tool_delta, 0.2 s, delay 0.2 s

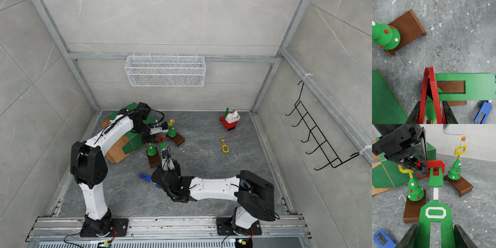R -81 718 375, -25 38 89, 96 0 27, 43. L -148 731 502, 40 91 10, 24 0 -97, 25. Camera 876, 2 76 65, 100 -2 0

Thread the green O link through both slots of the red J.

R503498507501500499457 L500500500500500500488
